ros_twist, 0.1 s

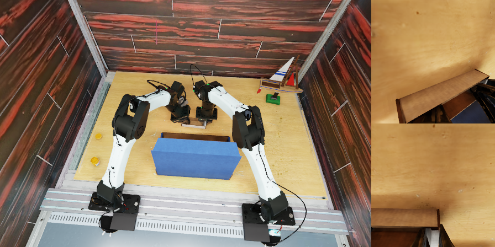R 416 -51 21, -3 1 -100, -2 -100 -1, 15. L 422 34 15, -1 -54 -84, 2 -84 54, 0. Camera -159 16 883, 55 3 -84, 7 -100 1

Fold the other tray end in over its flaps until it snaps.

right_twist: {linear: {x: 0.002, y: -0.012, z: -0.002}, angular: {x: 0.00, y: 0.00, z: 0.00}}
right_gripper: {position: 0.010}
left_twist: {linear: {x: 0.000, y: 0.000, z: 0.000}, angular: {x: -0.02, y: 0.00, z: 0.00}}
left_gripper: {position: 0.000}
